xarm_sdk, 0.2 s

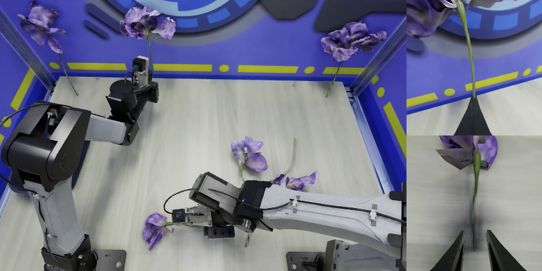R 104 -2 36, -1 35 -94, 100 9 3, 37. L 545 184 132, 97 -22 -8, -22 -97 -10, 0. Camera -11 5 702, 50 1 -87, 1 -100 0
right.set_servo_cartesian([103.9, -2.0, 36.4, 178.2, -20.4, 95.9])
right.set_gripper_position(343)
left.set_servo_cartesian([544.8, 183.7, 132.3, -128.5, -82.8, -64.2])
left.set_gripper_position(0)

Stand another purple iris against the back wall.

right.set_servo_cartesian([104.2, -4.3, 19.1, 180.0, -17.6, 95.4])
right.set_gripper_position(353)
left.set_servo_cartesian([549.7, 183.4, 122.8, -133.9, -82.9, -58.9])
